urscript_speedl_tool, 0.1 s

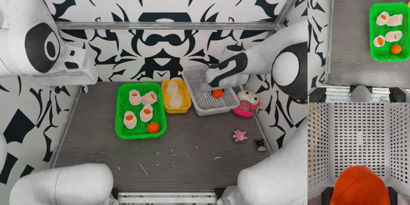R 362 703 633, 3 100 0, 98 -3 17, 59. L -274 413 378, 0 100 0, 100 0 5, 78. Camera 858, 0 79 62, 100 -1 0

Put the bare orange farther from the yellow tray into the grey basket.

speedl(in_tool([0.005, 0.006, 0.132, 0.00, 0.00, 0.00]), a=5) # right
rq_move(106) # right
speedl(in_tool([0.000, 0.000, 0.000, 0.00, 0.00, 0.00]), a=5) # left
rq_move(0) # left
